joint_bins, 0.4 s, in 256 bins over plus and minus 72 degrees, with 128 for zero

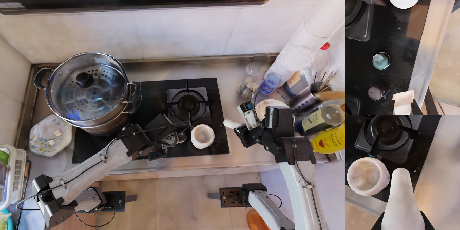R joints 1 59 63 -63 -15 -17, 243 -261 230, 48 27 -83, 40 -91 -7, 34. L joints -53 90 81 -66 0 23, 198 41 185, 15 -22 -96, -96 -25 -9, 17. Camera 28 5 924, 37 -2 -93, -3 -100 0

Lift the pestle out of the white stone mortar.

118 145 139 126 145 168 62 121 161 160 138 127 110 44
